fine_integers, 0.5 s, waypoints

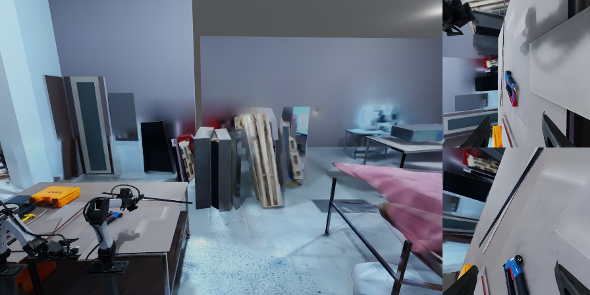R 436 -327 227, 88 -5 -47, -45 -43 -78, 81. L 92 -83 128, 86 -42 -29, -33 -1 -95, 54. Camera -1054 -956 1041, 97 -4 -24, -4 -100 0
43639,-32738,22746,-19550,12696,-12130,8128,9203,-8293,12808,-12826,17367,-14121,5414

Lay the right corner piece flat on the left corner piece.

43561,-32650,23169,-19375,12519,-12086,8186,6684,-8686,6308,-11801,17233,-14551,5458
